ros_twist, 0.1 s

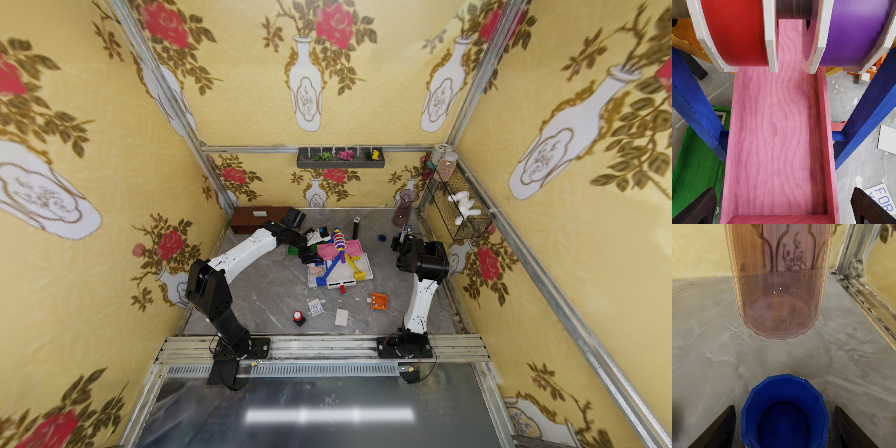R 500 -403 27, 89 -18 -41, -20 -98 0, 66. L 316 18 195, 9 -65 -75, -99 -15 1, 87. Camera -134 -53 893, 65 0 -76, 0 -100 -1

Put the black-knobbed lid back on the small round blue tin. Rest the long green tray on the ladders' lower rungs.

right_twist: {linear: {x: -0.122, y: 0.020, z: 0.046}, angular: {x: 0.00, y: 0.00, z: 0.00}}
right_gripper: {position: 0.066}
left_twist: {linear: {x: 0.005, y: 0.006, z: 0.087}, angular: {x: -0.02, y: -0.08, z: 0.00}}
left_gripper: {position: 0.088}
